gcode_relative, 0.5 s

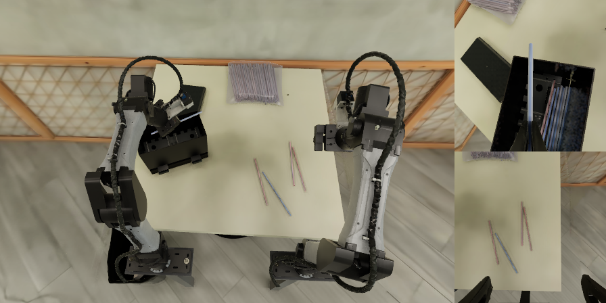R 274 -268 318, 49 1 -87, 1 -100 -1, 93. L 409 193 205, 45 -36 -81, -81 -54 -21, 6. Camera -138 -5 952, 50 3 -86, 3 -100 -1

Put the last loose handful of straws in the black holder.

T2 G91 G1 X-3.1 Y41.5 Z-16.8 A-1.2 B-1.0 C-4.6 S5.0
